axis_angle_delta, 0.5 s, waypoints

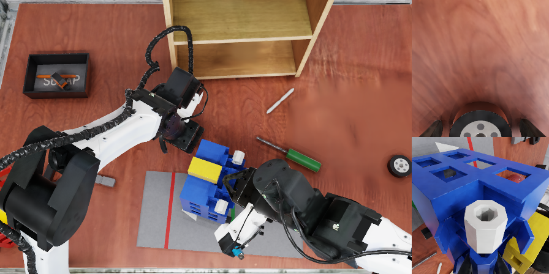R 213 -31 151, 47 56 -68, 24 67 71, 20. L 371 80 14, 23 -13 -96, -49 -87 0, 74. Camera 22 22 855, 37 0 -93, 0 -100 0

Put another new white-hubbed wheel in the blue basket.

right position: 0.2 0.0 -2.0; rotation: -0.67 0.35 -0.65 0.4; gripper: 0.0
left position: -0.8 0.5 2.8; rotation: 0.25 0.93 -0.28 1.0; gripper: 7.4
